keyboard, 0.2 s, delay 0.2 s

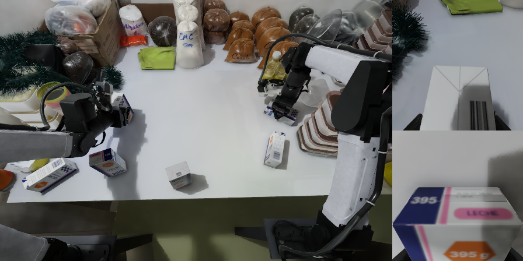R 351 535 411, 10 99 -8, 59 0 81, 78. L -287 489 383, 10 51 85, 99 1 -13, 64. Camera 563, 0 86 51, 100 0 0

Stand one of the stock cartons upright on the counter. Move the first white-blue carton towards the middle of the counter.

R> x27 L> x28
